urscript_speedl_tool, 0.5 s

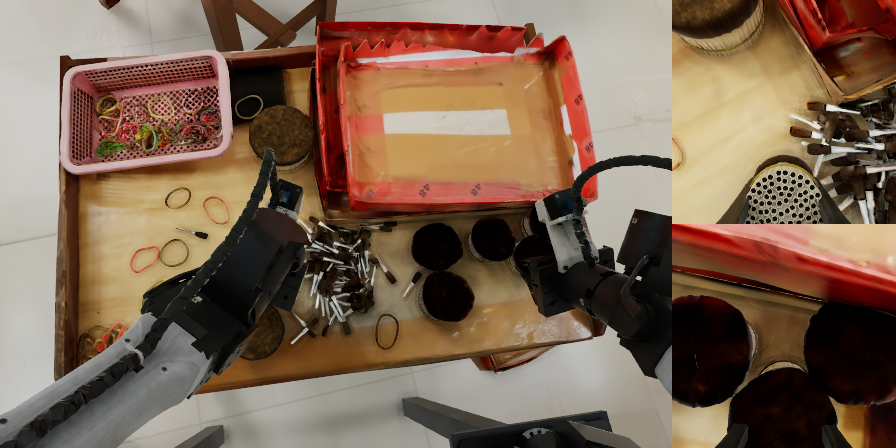R 311 624 133, -14 88 46, 96 0 29, 39. L -41 627 145, 19 84 51, 93 0 -36, 39. Camera 655, 6 96 28, 100 -6 0

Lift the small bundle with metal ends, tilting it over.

speedl(in_tool([0.069, 0.000, -0.122, -0.01, 0.01, 0.00]), a=5) # right
rq_move(255) # right
speedl(in_tool([0.048, 0.001, -0.068, 0.00, 0.00, 0.00]), a=5) # left
rq_move(255) # left
